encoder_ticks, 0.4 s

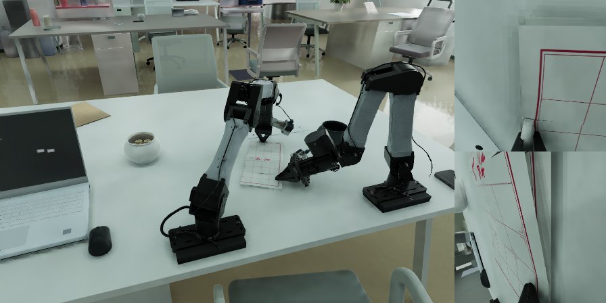R joints 63 104 19 50 4 93, 179 13 14, 44 71 -55, -30 -47 -83, 0. L joints -40 150 136 -65 -3 78, 428 -34 22, 18 -9 -98, -87 45 -20, 9. Camera -555 434 631, 81 -26 -53, -30 -95 1
2761,3226,2269,2621,2096,3105,0,1598,3760,3600,1313,2019,2932,9

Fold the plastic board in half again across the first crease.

2760,3218,2275,2588,2090,3104,0,1586,3564,3451,1327,2000,2922,0
